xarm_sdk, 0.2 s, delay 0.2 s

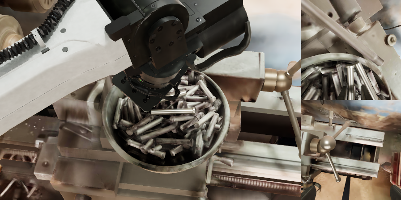R 274 -354 302, 44 2 -90, 1 -100 -1, 94. L 281 -33 237, 49 6 -87, 67 -67 33, 17. Camera -65 -38 683, 56 1 -83, 0 -100 -2
right.set_servo_cartesian([273.8, -353.5, 302.1, -179.2, -25.9, 0.3])
right.set_gripper_position(850)
left.set_servo_cartesian([280.6, -32.7, 236.9, 159.2, -21.3, 52.7])
left.set_gripper_position(157)

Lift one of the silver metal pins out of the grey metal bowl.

left.set_servo_cartesian([281.1, -33.0, 221.9, 162.4, -21.0, 51.0])
